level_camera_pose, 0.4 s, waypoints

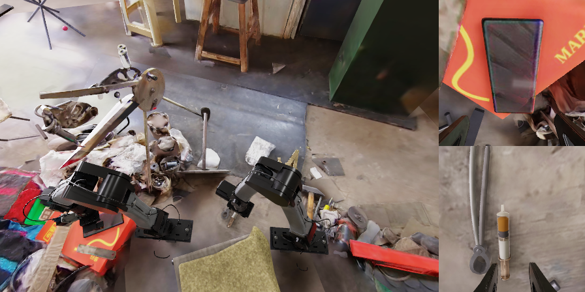R 115 1055 293, 10 99 8, 86 -4 -51, 35. L -452 930 228, 3 100 -1, -37 2 93, 92. Camera 1137, 2 86 51, 100 -2 0
R529764323510599508586496449035 L387732307503600499463502593092

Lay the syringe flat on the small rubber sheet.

R527764325508599510586498449034 L386732307502600500462501593092
